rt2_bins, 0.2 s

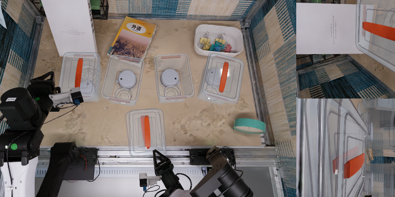R 5 -49 40, 82 47 -31, 34 3 94, 40. L 239 307 282, 87 0 -49, -49 0 -87, 62. Camera 1 3 877, 30 -2 -96, 0 -100 3

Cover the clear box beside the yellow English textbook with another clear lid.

0 128 128 128 128 128 128 141 128 128 128 128 128 128 76
